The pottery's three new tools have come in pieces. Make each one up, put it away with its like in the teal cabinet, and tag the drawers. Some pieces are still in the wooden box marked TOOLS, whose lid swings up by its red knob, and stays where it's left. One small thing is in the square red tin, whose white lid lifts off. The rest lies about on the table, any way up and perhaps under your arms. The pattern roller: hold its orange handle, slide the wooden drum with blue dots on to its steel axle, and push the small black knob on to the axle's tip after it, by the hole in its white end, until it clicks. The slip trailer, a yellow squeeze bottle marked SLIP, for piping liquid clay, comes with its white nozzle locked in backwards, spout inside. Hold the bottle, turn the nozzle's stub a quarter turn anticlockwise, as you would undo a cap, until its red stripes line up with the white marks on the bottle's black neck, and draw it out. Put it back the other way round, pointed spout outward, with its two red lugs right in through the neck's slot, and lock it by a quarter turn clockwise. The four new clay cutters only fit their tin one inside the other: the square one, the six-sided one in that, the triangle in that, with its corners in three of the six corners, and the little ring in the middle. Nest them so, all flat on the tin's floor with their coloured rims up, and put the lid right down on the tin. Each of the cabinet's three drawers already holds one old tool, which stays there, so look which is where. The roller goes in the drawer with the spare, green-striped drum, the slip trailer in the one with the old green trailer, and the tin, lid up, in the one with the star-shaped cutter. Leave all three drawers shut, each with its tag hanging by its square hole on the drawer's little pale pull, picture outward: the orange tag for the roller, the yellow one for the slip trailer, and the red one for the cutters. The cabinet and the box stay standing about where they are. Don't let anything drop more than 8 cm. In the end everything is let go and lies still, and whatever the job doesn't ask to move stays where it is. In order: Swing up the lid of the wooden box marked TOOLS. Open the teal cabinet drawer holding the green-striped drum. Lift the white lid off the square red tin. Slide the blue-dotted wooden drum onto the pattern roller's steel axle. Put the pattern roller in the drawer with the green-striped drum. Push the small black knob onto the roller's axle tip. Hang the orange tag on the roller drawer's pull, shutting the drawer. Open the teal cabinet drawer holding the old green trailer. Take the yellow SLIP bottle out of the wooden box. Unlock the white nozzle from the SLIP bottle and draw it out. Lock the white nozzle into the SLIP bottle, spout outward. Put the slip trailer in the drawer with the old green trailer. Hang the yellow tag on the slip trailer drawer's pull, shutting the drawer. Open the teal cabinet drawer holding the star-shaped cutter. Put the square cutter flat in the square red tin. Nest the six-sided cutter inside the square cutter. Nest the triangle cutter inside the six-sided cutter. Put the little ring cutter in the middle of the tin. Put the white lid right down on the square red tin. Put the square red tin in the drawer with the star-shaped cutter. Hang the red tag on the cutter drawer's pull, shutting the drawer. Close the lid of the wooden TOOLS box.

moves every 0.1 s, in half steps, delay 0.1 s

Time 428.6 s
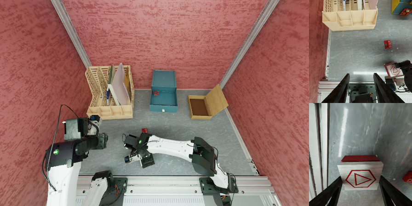C551 R491693300498600501467499594077 L437644310500586551600499501055

R510466497499500496490
R522460493499500491490
R526452493499500491490
R529452491500500489490
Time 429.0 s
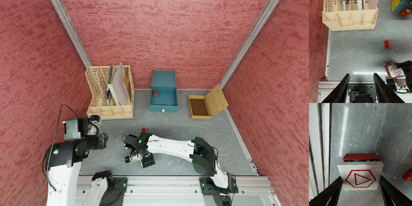C551 R493692299500600500467500594077 L437644310500586551600499501055

R521460495500500494490
R511468500
R504476501
R504476501
